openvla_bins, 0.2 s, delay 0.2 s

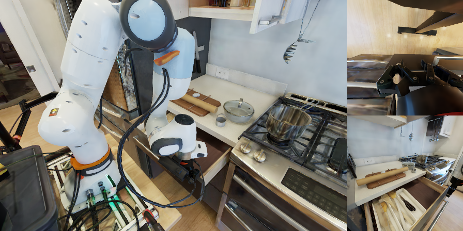R 55 288 799, 5 80 60, -71 -40 59, 66. Camera 627, -3 -81 -58

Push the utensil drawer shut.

152 121 152 134 136 116 190
